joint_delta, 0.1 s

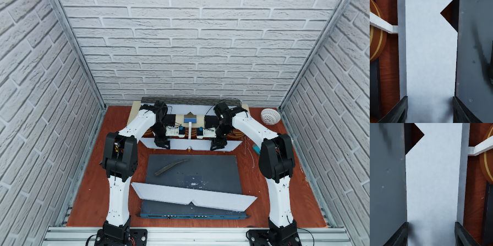R joints 23 126 108 -65 -17 -66, 402 -81 86, 0 33 -95, 100 -1 -1, 59. L joints -16 124 105 -67 18 75, 407 137 89, 0 -32 -95, -100 2 0, 59. Camera -118 64 890, 63 -1 -78, 0 -100 1

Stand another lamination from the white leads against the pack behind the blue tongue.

R502504503503505501483 L501502499506499501483
